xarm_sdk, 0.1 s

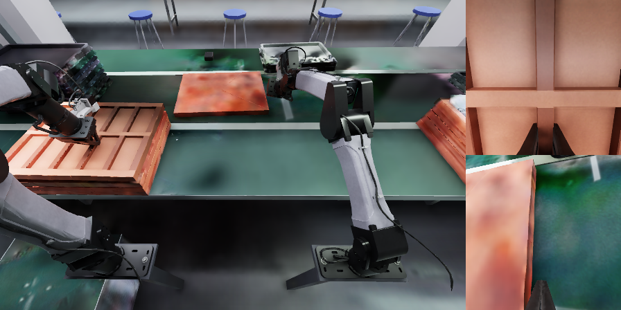R 665 -171 50, 70 18 -69, 4 -98 -21, 0. L 308 435 117, 26 0 -97, -2 -100 -1, 15. Camera -86 -5 551, 62 2 -79, 1 -100 -1
right.set_servo_cartesian([665.5, -171.0, 50.2, -163.4, -43.9, -9.2])
right.set_gripper_position(0)
left.set_servo_cartesian([308.3, 435.4, 117.4, -179.5, -15.0, -1.1])
left.set_gripper_position(135)

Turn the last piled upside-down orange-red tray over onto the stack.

right.set_servo_cartesian([664.6, -170.0, 48.3, -163.4, -43.8, -9.2])
left.set_servo_cartesian([306.5, 433.7, 117.5, -180.0, -14.8, -1.1])
left.set_gripper_position(0)
